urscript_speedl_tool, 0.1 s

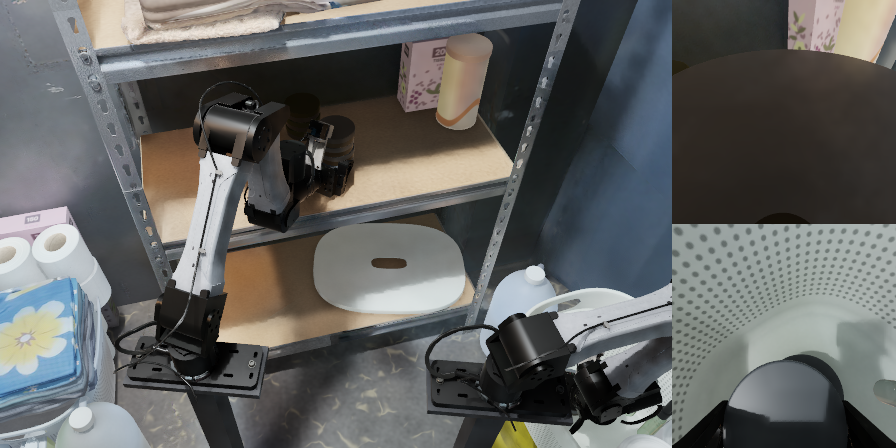R 485 1098 548, 13 78 61, 96 4 -27, 78. L -6 802 913, 49 23 84, 86 -1 -50, 78. Camera 823, 0 74 67, 100 0 0

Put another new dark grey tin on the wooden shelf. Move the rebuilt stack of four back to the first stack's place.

speedl(in_tool([0.160, -0.007, -0.172, -0.01, 0.01, -0.03]), a=5) # right
rq_move(73) # right
speedl(in_tool([0.123, -0.021, -0.063, 0.07, -0.05, -0.04]), a=5) # left
rq_move(75) # left
